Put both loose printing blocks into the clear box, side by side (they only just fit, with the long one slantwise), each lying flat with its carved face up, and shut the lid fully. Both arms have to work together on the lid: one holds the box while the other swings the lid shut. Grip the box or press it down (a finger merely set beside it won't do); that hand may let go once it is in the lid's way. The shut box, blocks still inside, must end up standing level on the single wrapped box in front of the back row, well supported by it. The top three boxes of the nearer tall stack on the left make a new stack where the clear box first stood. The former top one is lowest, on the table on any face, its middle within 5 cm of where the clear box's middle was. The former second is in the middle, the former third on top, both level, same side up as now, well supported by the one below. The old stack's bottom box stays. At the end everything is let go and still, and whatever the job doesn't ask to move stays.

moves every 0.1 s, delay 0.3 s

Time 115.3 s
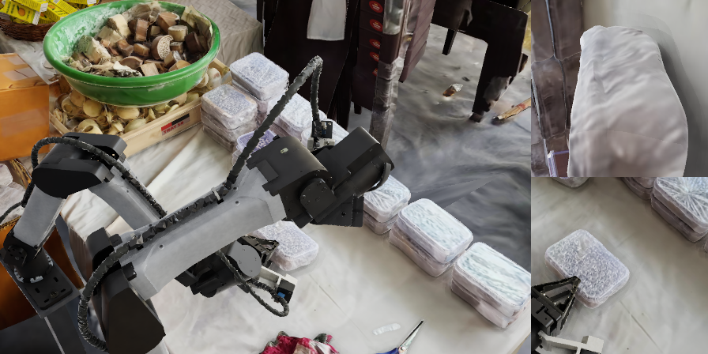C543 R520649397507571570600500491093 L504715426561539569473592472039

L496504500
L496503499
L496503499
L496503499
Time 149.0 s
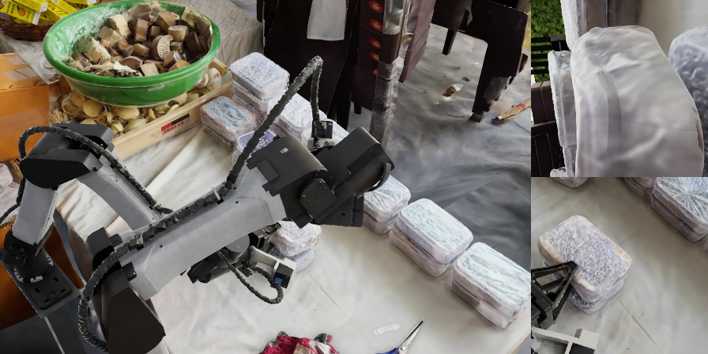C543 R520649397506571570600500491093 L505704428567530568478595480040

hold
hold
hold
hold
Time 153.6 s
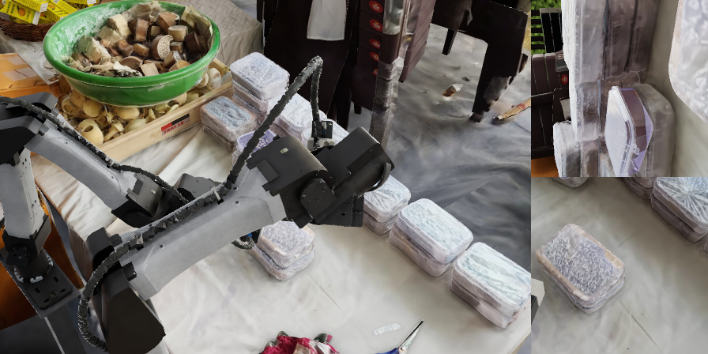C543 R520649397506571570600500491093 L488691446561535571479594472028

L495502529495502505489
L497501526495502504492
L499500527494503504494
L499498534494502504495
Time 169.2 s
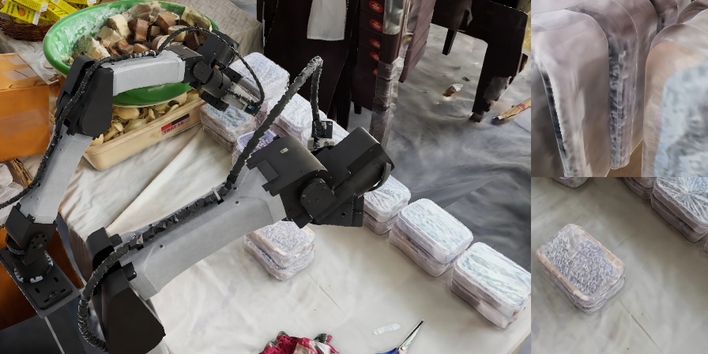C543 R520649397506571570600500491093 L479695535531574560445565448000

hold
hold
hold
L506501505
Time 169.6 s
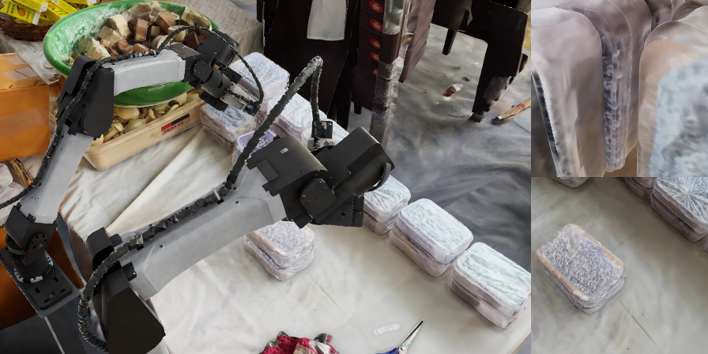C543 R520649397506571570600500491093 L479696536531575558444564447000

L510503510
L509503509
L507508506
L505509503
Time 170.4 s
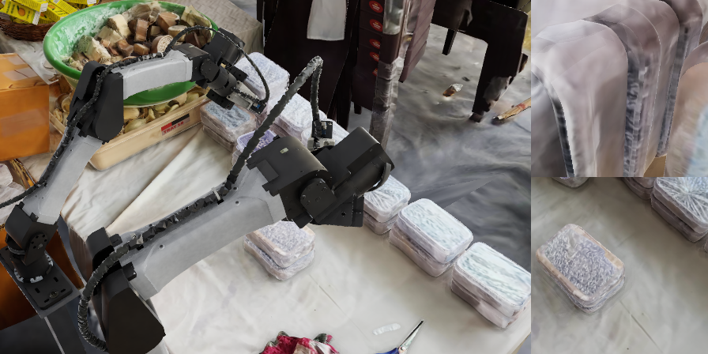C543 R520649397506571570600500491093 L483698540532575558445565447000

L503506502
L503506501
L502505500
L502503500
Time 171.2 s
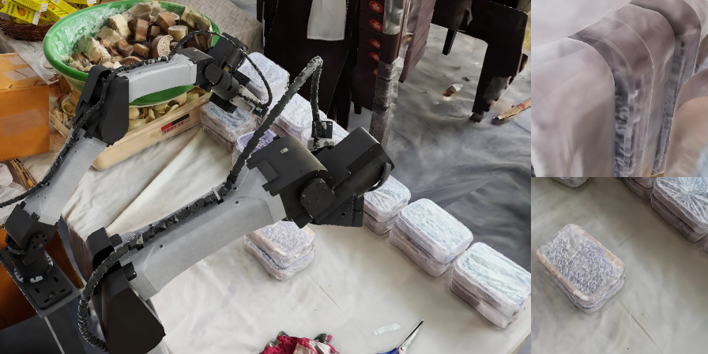C543 R520649397506571570600500491093 L484702541531576558444564447000

L502501500
L501502500
L501503499
L500503499
L500503499
L499502500
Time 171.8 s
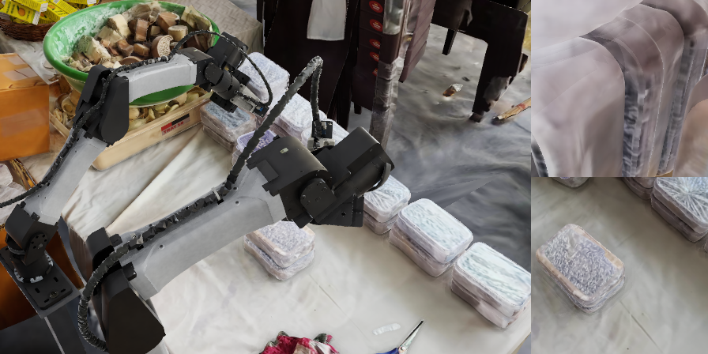C543 R520649397506571570600500491093 L484701541532575558445565447000

L499502500
L499502500
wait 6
L499505499
L498510498
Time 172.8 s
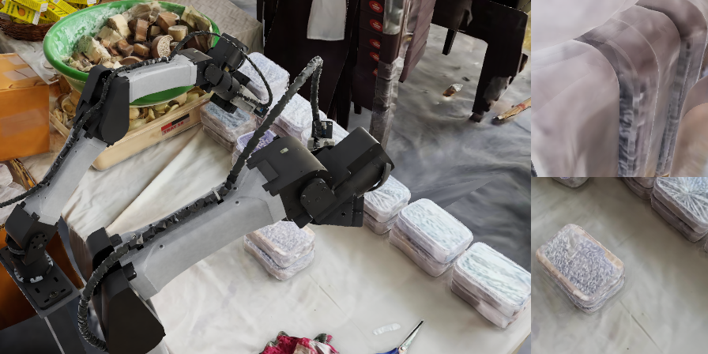C543 R520649397506571570600500491093 L484702541531575558444564447000

L496509497
L495501497
L491497492
L487495487
L485495485
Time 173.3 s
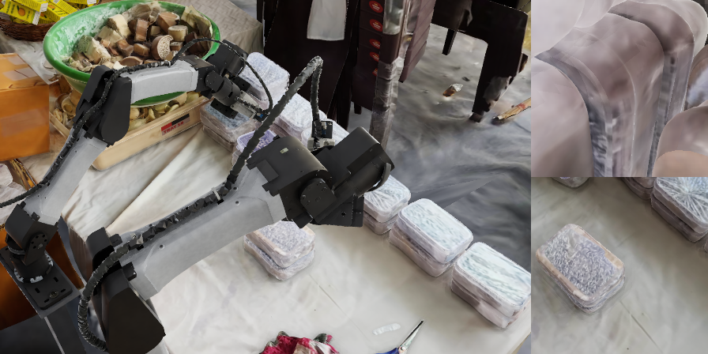C543 R520649397506571570600500491093 L484706542533573560446566448000

L484496484498500502500
L484496484498500502500
L484496484497500502500
L488495488497500502500
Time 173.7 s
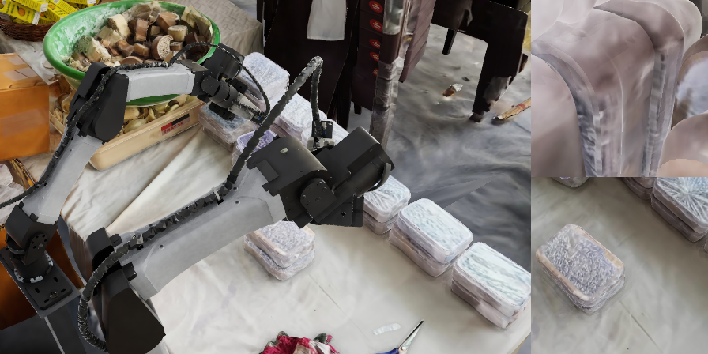C543 R520649397506571570600500491093 L483706540533572560446567449000

L490495490497500502500
L493494493497500502500
L495493495497500502500
L496490496497500502500
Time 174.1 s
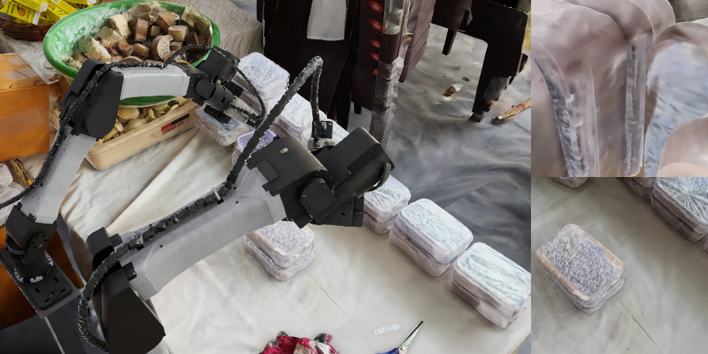C543 R520649397506571570600500491093 L480706537533572561446567449000

L498487497497500502500
L499482498
L500478500
L501473500
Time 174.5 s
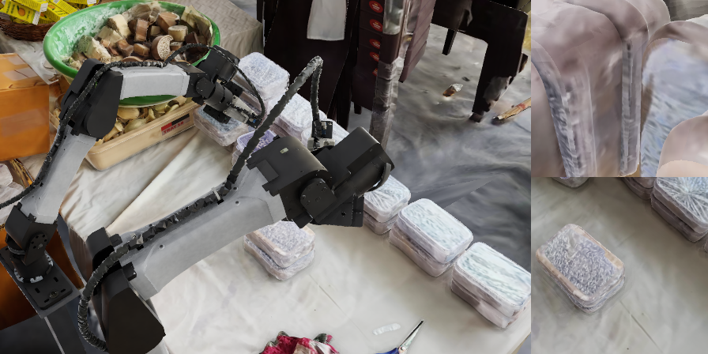C543 R520649397506571570600500491093 L480706537532574559445565448000

L500470500
L497472493501499499500
L494476486502498498500
L489476476503497497500
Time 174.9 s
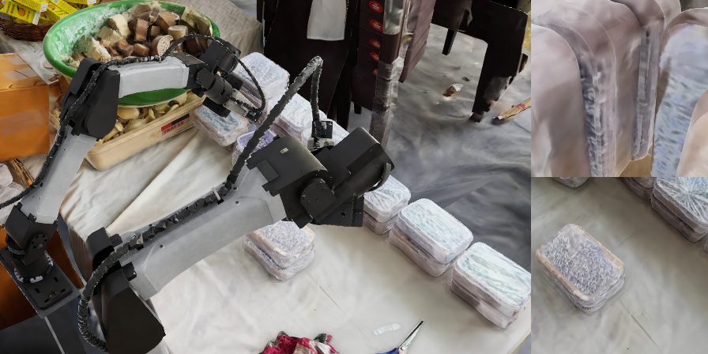C543 R520649397506571570600500491093 L480699537532574559445565448000

L488461472507495493500
L492447470513494489500
L494445474516493486500
L496452483514494487500
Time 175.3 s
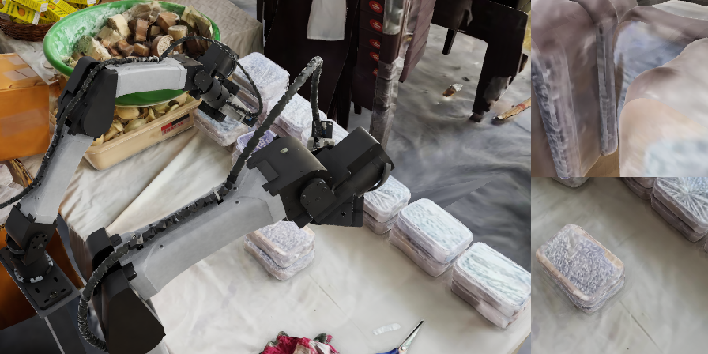C543 R520649397506571570600500491093 L476704532527578556443560444000

L496462489512494488500
L496468493511494489500
L495471491510494490500
L498468491510495490500
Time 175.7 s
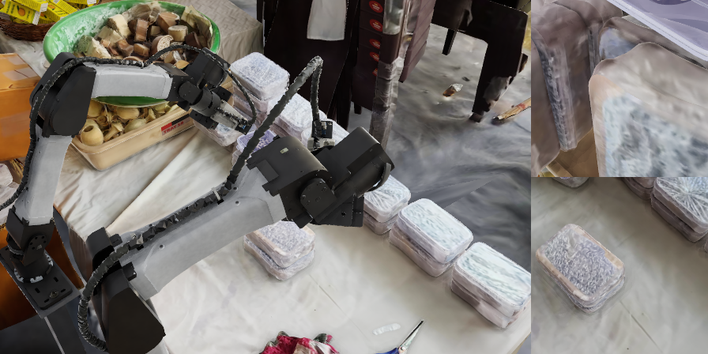C543 R520649397506571570600500491093 L473698521529572563448567447000

L501465494510496490500
L500465496509496490500
L499466497508496491500
L498469496507497491500
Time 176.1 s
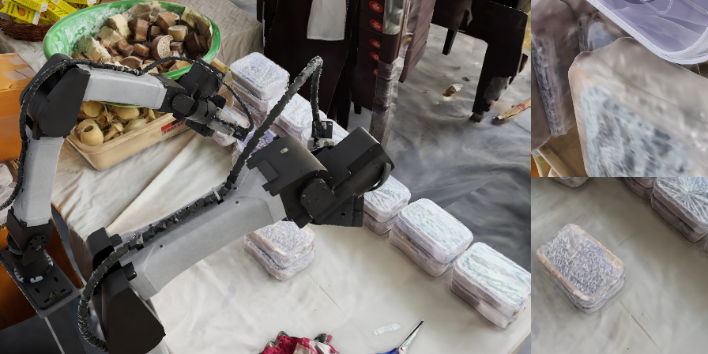C543 R520649397506571570600500491093 L470699517528569567451570448000

L498470494507497491500
L499470494507498492500
L501470497507498492500
L502469500506498493500
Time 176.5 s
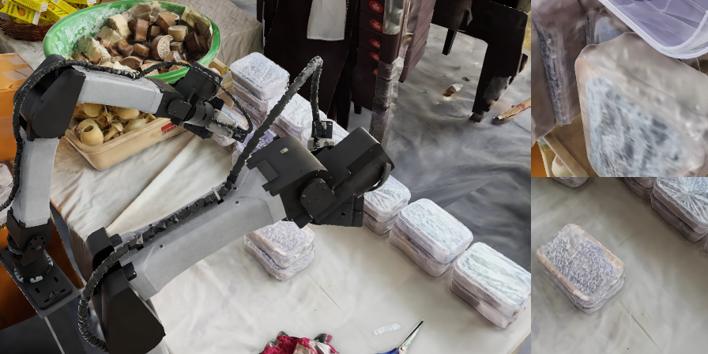C543 R520649397506571570600500491093 L469698515528566570455573450000

L502470501505498493500
L501471501505499494500
L502471501505499494500
L502474501504499494500
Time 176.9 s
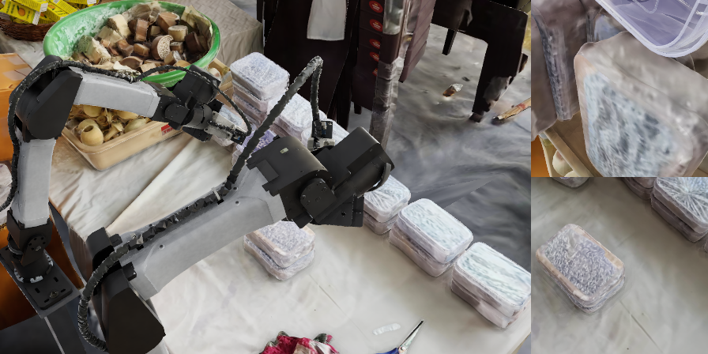C543 R520649397506571570600500491093 L469698514528564571456575450000

L502483501503499496500
L502494501
hold
hold
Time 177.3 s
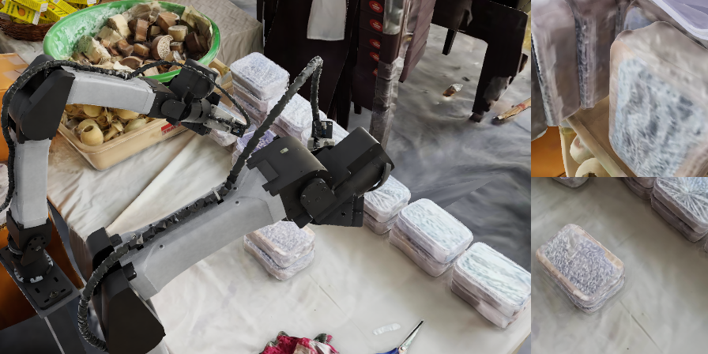C543 R520649397506571570600500491093 L469691515531559574460579453000

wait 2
L496503500502502498540
L492506499504504495540
L484512496507508491540
L479513495509511489521
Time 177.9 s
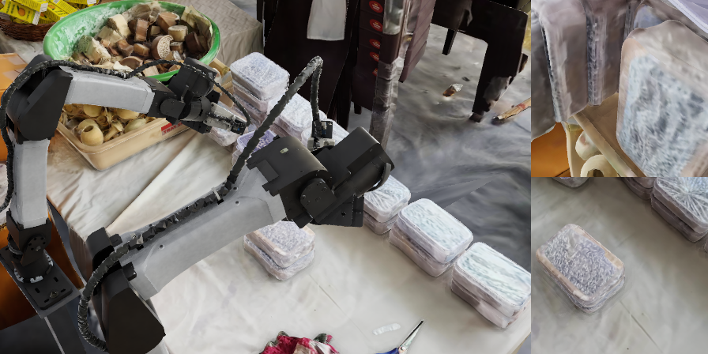C543 R520649397506571570600500491093 L469690515531559575461579454008

L477508498512513485513
L481501499516515481500
L488500499518517479500
L493500500519518478500
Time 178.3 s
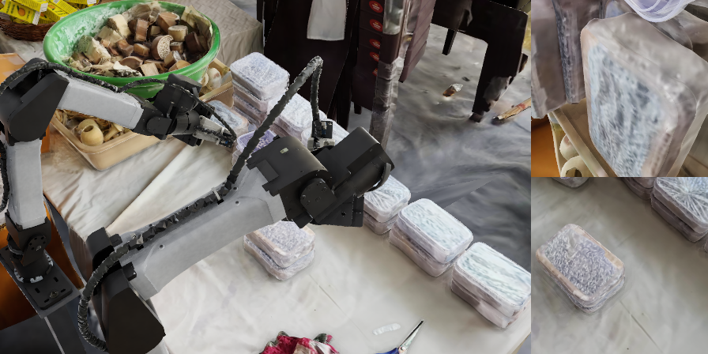C543 R520649397506571570600500491093 L461699512538554575464584458059

L501502503520519478500
L504512504519519480500
L508516505517518482500
L511512506517516484500
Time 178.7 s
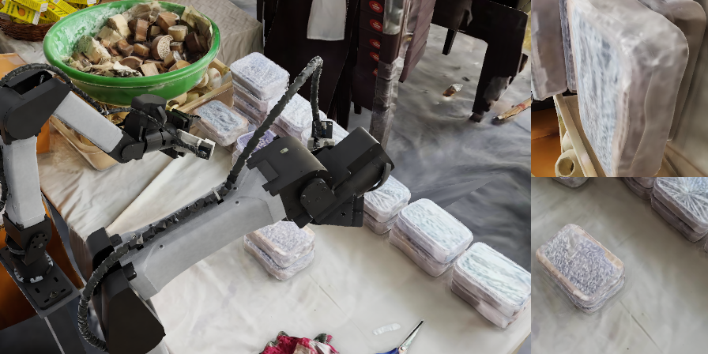C543 R520649397506571570600500491093 L455703513555535576478594473060

L515500509515513487500
L518492511512510490500
L513487509509507493500
L510494507505504497500
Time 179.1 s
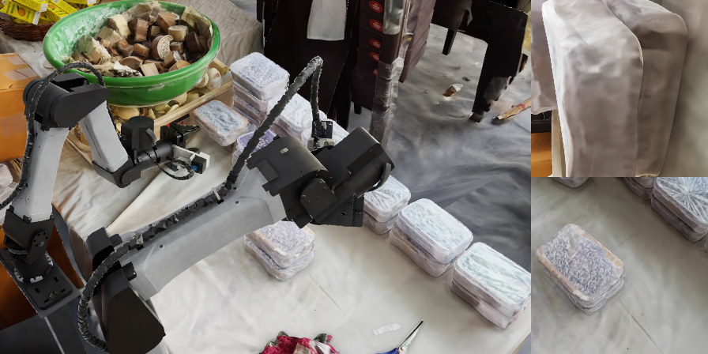C543 R520649397506571570600500491093 L457714516568519571488598485060

L506507505
L505514506
L504517504498502502500
L504518502497502503500
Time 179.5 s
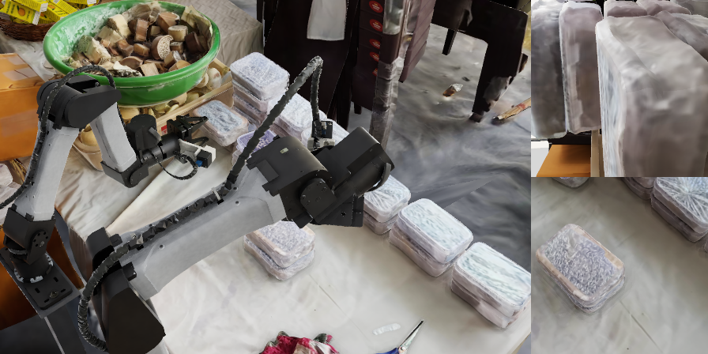C543 R520649397506571570600500491093 L461707520572507569495600495060

L505519502496502503500
L506517503497502503500
L506518504497502503500
L503519502496501504500
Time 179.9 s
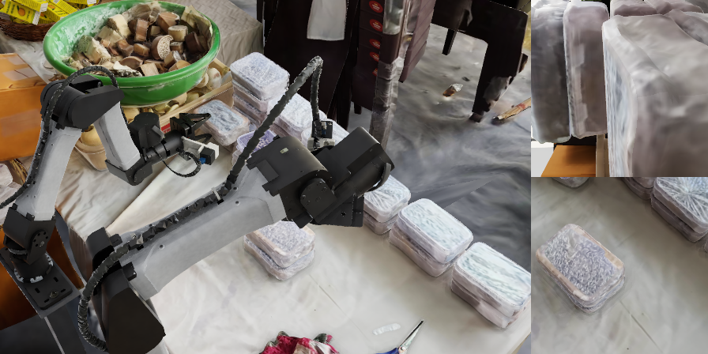C543 R520649397506571570600500491093 L463707522572505569497600496060

L501519499496501504500
L500519498496501504500
L499518498496501503500
L499518498496501503500
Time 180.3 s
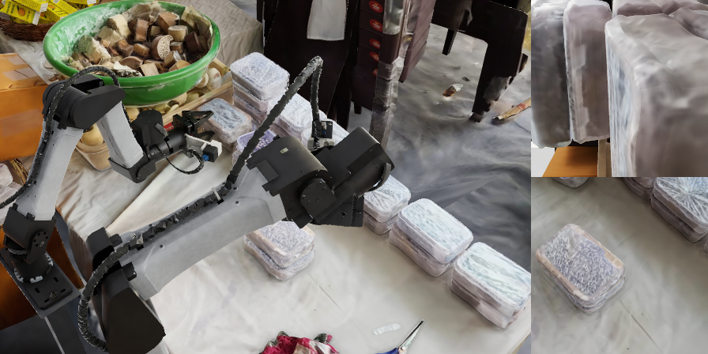C543 R520649397506571570600500491093 L465707524572505569497600496060

L499518498497501503500
L500516498497501503500
L500512498498501502500
L500505498
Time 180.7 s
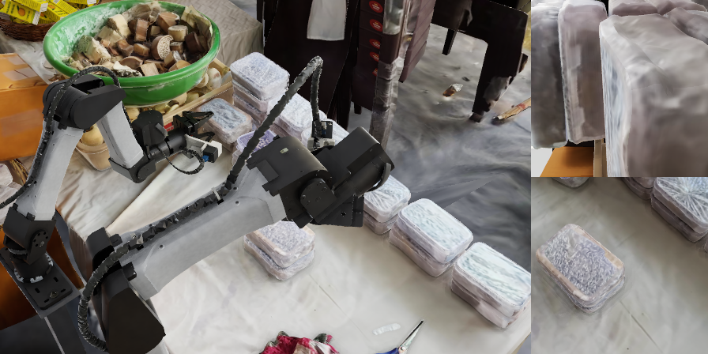C543 R520649397506571570600500491093 L464708524572506569496600495060

hold
hold
hold
hold
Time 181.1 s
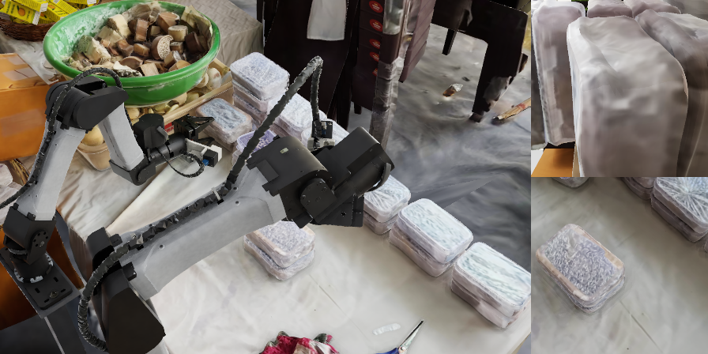C543 R520649397506571570600500491093 L464711524572509569494600493060

hold
L501500501
L502501502
L503501504
L504500505
L504498505
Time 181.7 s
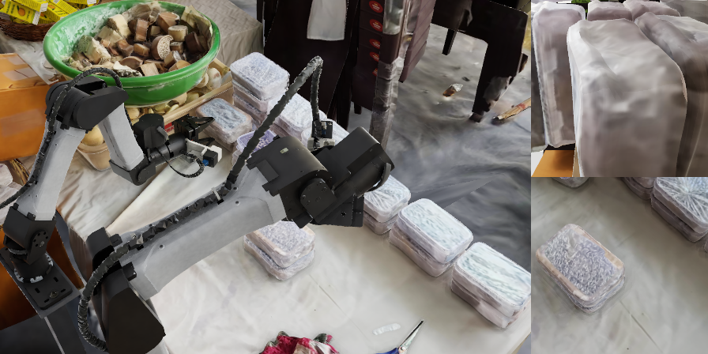C543 R520649397506571570600500491093 L465712523572509568494600493060

L504499504
L503500502
L502501502
L502500501
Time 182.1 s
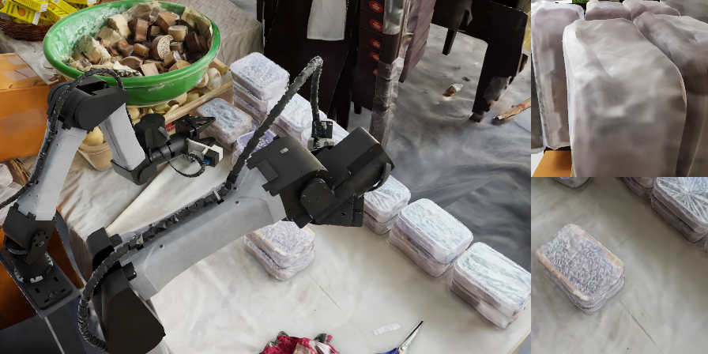C543 R520649397506571570600500491093 L465711525572509568494600493060

L502500501
hold
hold
hold
hold
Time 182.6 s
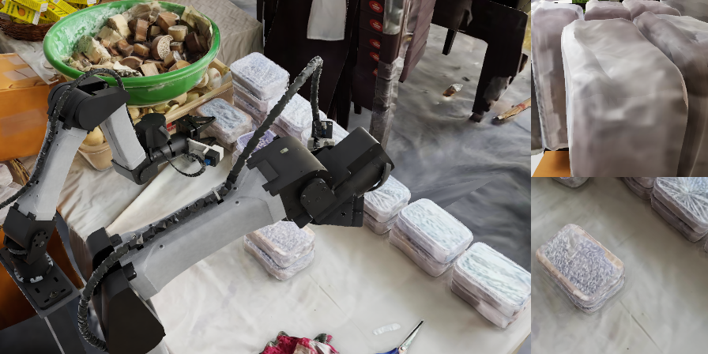C543 R520649397506571570600500491093 L466712525572509568494600493060

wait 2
L501500502
L502500503
L503500504
L503500504
L502500502
hold
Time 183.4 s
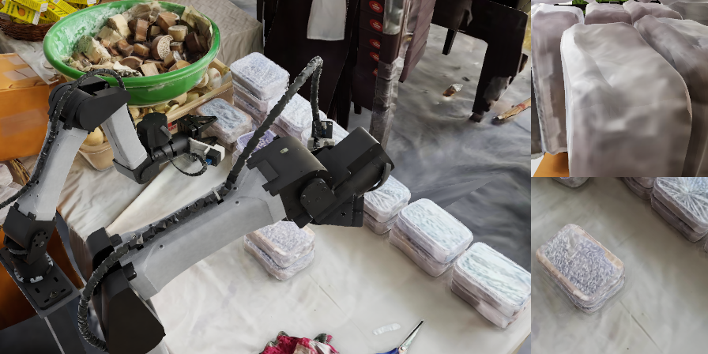C543 R520649397506571570600500491093 L467712525573509568494600493060

hold
hold
hold
hold
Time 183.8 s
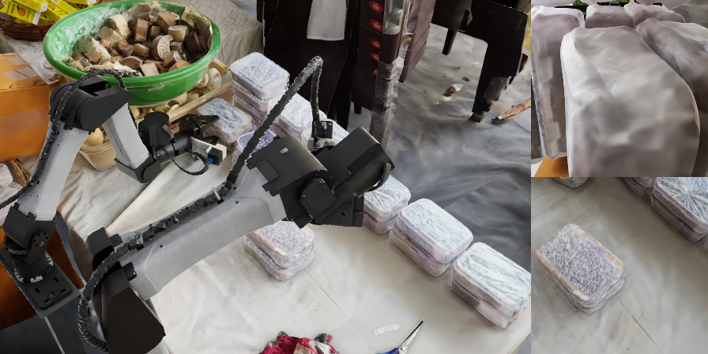C543 R520649397506571570600500491093 L467712526573509568494600493060

L499500501500500500494
L499500500500500500494
L499500500500500500488
L499500500500500500488
L499500500500500500488
L499500500500500500488
L499502500499500501488
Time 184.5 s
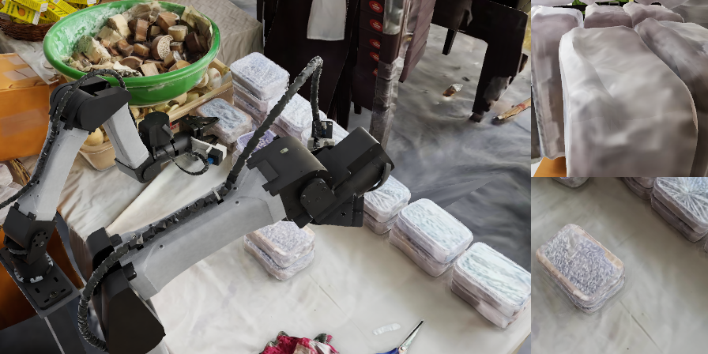C543 R520649397506571570600500491093 L467712526573509568494600493045

L499502500499500501488
L499502500499500501494
L499502500499500501494
L500502500499500501494
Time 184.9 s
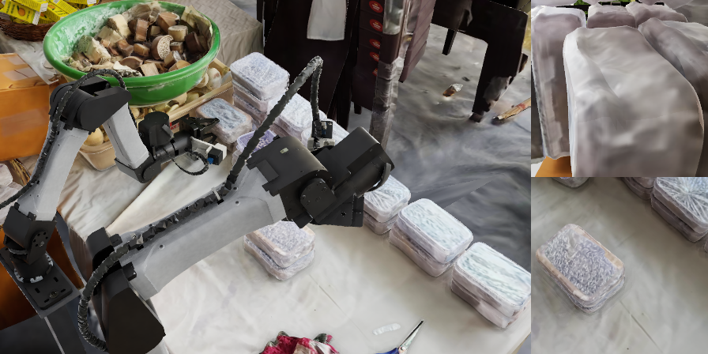C543 R520649397506571570600500491093 L468711526573508568494600494040

L500502500499500501504
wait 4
L500495500
L500489500
L500478500
L500471499
L500463499
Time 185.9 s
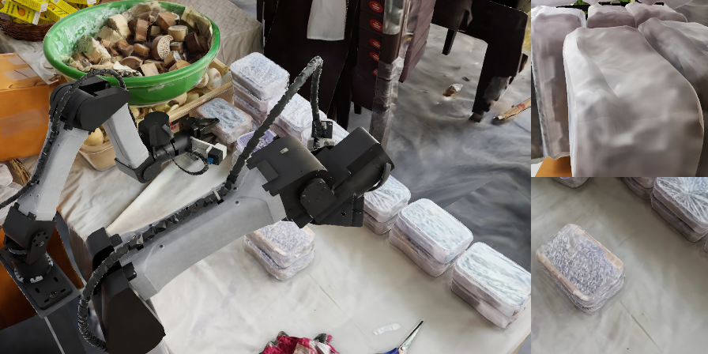C543 R520649397506571570600500491093 L468711526573510568493600493040

L499455499503500497500
L500451501505500495500
L501447501507500493500
L502452502509500492500
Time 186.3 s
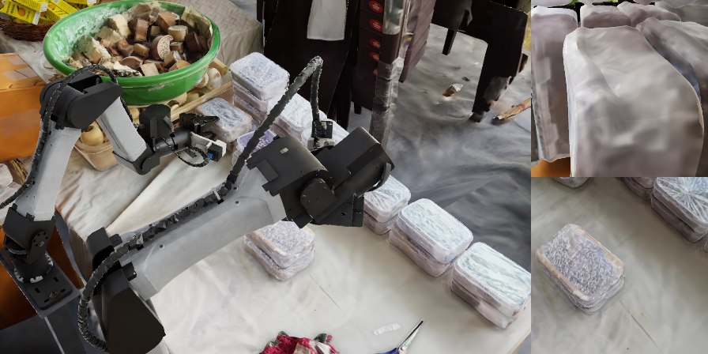C543 R520649397506571570600500491093 L467710526572517567488599487040

L502457502509500492500
L502461503509500492500
L502460503510500491500
L502457503511500491500
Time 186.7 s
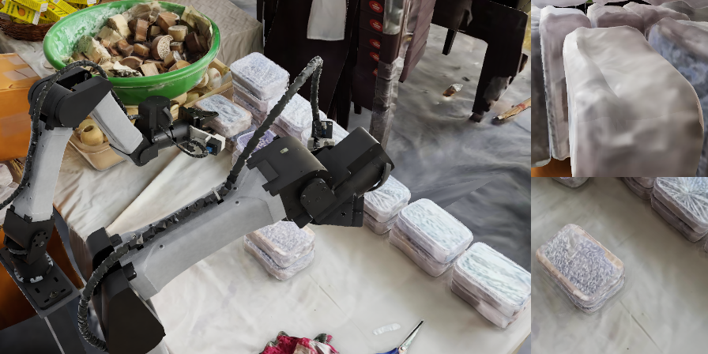C543 R520649397506571570600500491093 L467706525572521567486598484040

L503455503512500490500
L503457503511500490500
L502464503510500491500
L502475502508500493500
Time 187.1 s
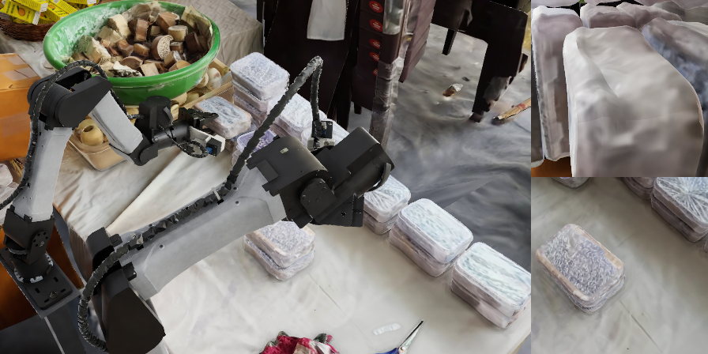C543 R520649397506571570600500491093 L467705525572521566486598484040

L502484502505500495500
L501490501503500497500
L501495501
L501498501
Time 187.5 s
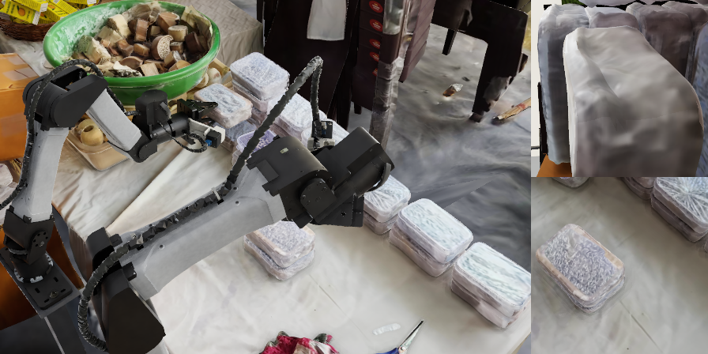C543 R520649397506571570600500491093 L467698526573512568492599491040

hold
hold
hold
hold
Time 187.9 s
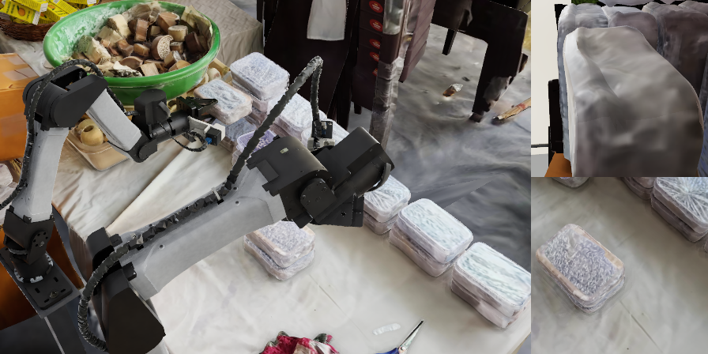C543 R520649397506571570600500491093 L467696526573510568493600493040

L506495493
L511490486
L514485473
L515483463
L508492467
L505501467497499503500
L504509466495498504500
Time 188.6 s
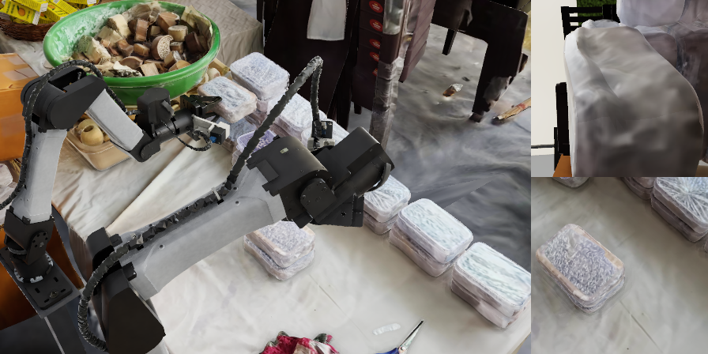C543 R520649397506571570600500491093 L472689520574506567495600496040

L504511463495497505500
L508508459495498505500
L510506458496498505500
L509507460496497505500
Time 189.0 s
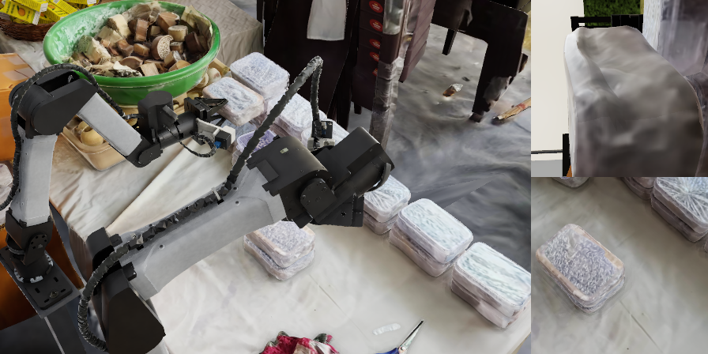C543 R520649397506571570600500491093 L476686508574507567495600495040

L503511473496497505500
L502513473496496506500
L503514470495497506500
L505512464495497506500
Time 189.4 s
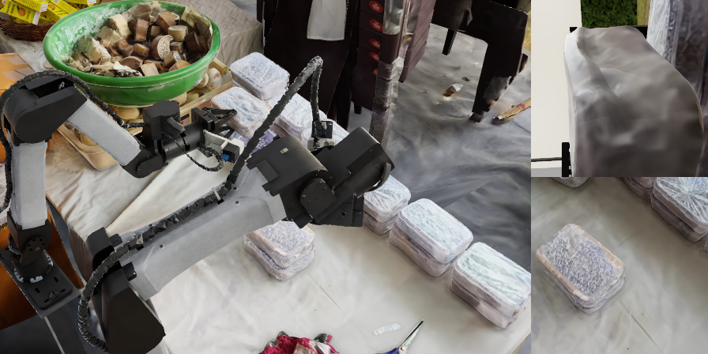C543 R520649397506571570600500491093 L482683496576507565495600495040

L504511469496498506500
L504512470497497506500
L503514470496497507500
L504515466496496508500
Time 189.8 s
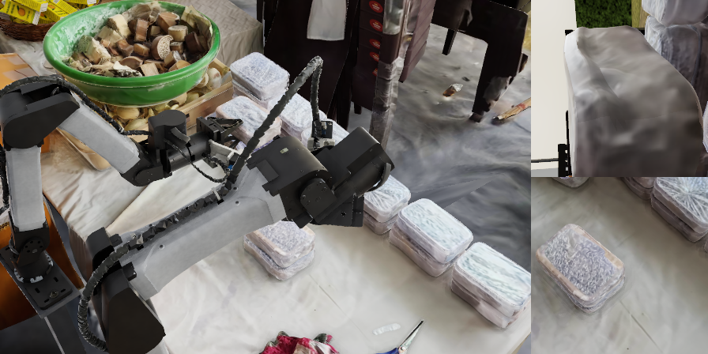C543 R520649397506571570600500491093 L487682483577509564493600493040

L503513472497497507500
L504511471497498506500
L505510472497497506500
L507507467497497506500
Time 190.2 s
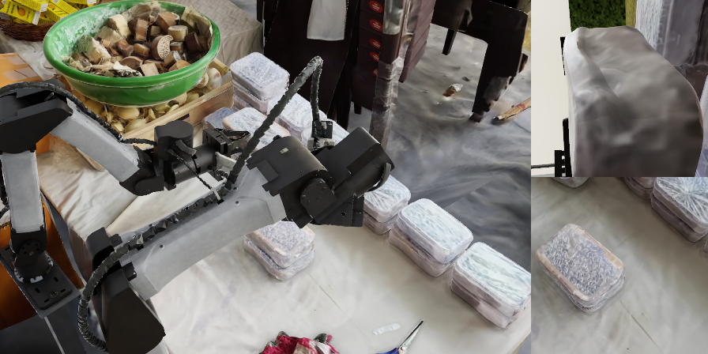C543 R520649397506571570600500491093 L490683474576512564491599492040

L507504473497498505500
L507502473497498505500
L507503472497497506500
L509505467497497507500
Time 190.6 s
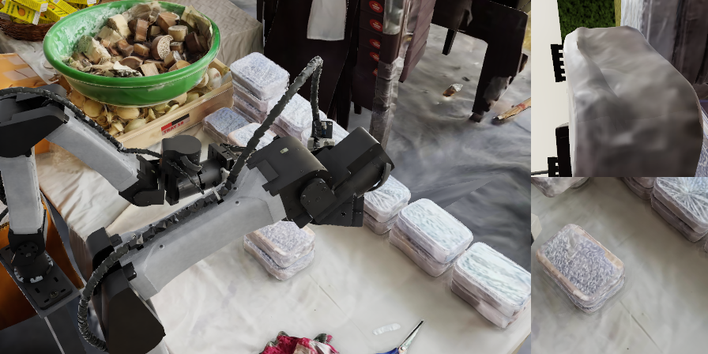C543 R520649397506571570600500491093 L494684462576517562487599490040

L507506472498498506500
L506509473498498507500
L506513473497497509500
L509514469497497509500
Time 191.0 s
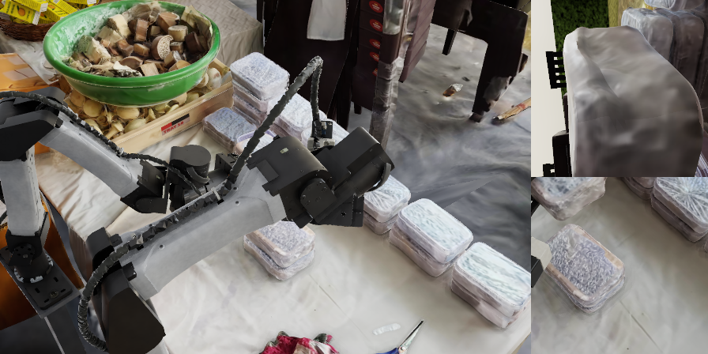C543 R520649397506571570600500491093 L499682449578519560485598487040

L508516473498498509500
L506525476498498510500
L503532482499497512500
L503532484500496512500
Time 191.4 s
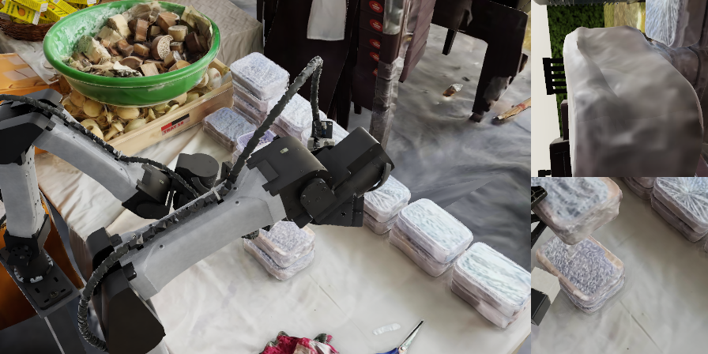C543 R520649397506571570600500491093 L502678440578521559485598485040

L503529484500497510500
L503525486500498509500
L501526493501497508500
L499527498501497508500
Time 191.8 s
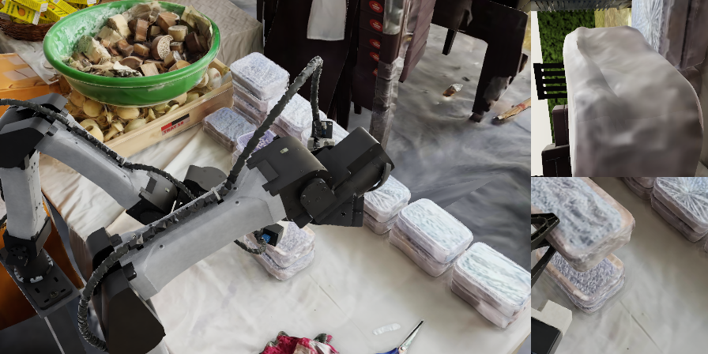C543 R520649397506571570600500491093 L505681432577526558481597482040

L498529501502497507500
L498529500502498507500
L498529500502498507500
L498528499502498506500
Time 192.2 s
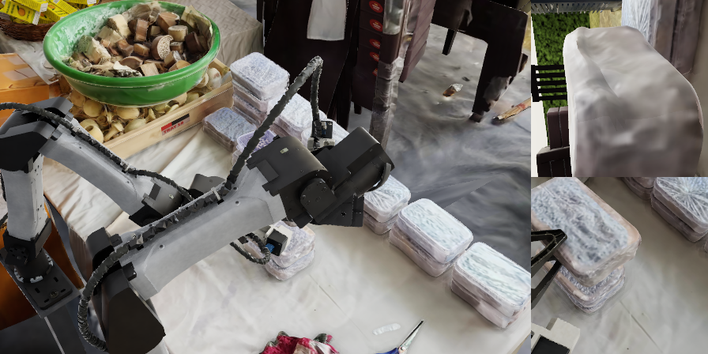C543 R520649397506571570600500491093 L506684430576527558480596481040

L497525500502498506500
L496523500502498506500
L496521501502498506500
L496521501502498505500
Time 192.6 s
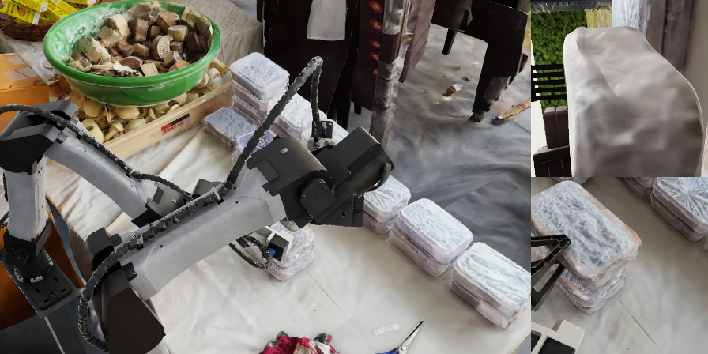C543 R520649397506571570600500491093 L506686430576528559479596481040

L496521501502498506500
L496521501502498506500
L496520501502499506500
L496515501501499505500
L496509502501500503500
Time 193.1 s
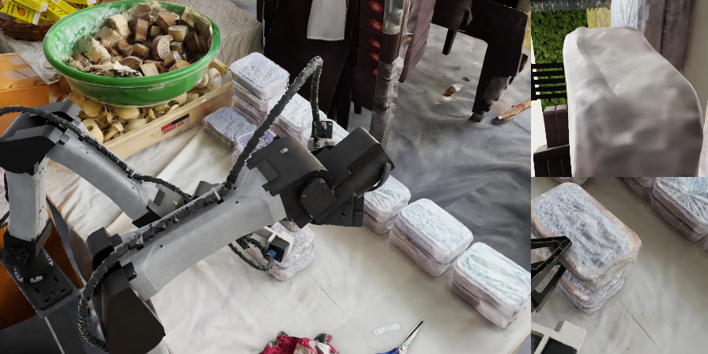C543 R520649397506571570600500491093 L506688430575528559479596481040

L497504501
L498503501
hold
hold
